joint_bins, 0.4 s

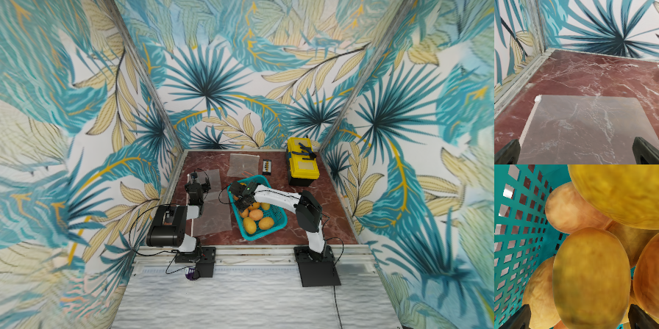R joints 58 117 94 -56 12 17, 253 50 88, 26 6 -96, 63 -76 12, 79. L joints 0 86 21 48 -15 -5, 385 347 119, 92 25 -30, 26 -96 -1, 93. Camera -107 58 905, 62 -2 -78, -1 -100 2

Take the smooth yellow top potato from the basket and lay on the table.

126 133 123 139 128 126 216 128 128 128 128 128 128 255
